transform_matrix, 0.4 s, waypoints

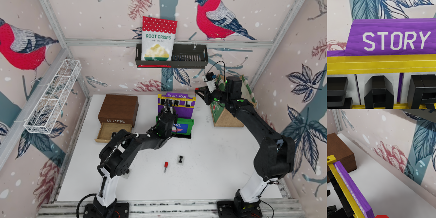R 495 -136 301, 63 71 -31, 75 -67 0, 16. L 478 8 183, 98 -14 -15, -15 -99 0, 37. Camera -128 72 919, 63 -3 -78, -2 -100 2
right matrix: 0.211 0.745 0.632 0.495 0.233 -0.667 0.708 -0.136 0.949 -0.002 -0.315 0.301; gripper: 0.016
left matrix: 0.150 -0.146 0.978 0.478 -0.019 -0.989 -0.144 0.008 0.989 0.003 -0.151 0.183; gripper: 0.037

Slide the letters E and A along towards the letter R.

right matrix: 0.213 0.745 0.632 0.494 0.233 -0.667 0.708 -0.136 0.949 -0.003 -0.316 0.300; gripper: 0.000
left matrix: 0.151 -0.123 0.981 0.475 -0.008 -0.992 -0.123 0.040 0.989 0.011 -0.150 0.195; gripper: 0.038
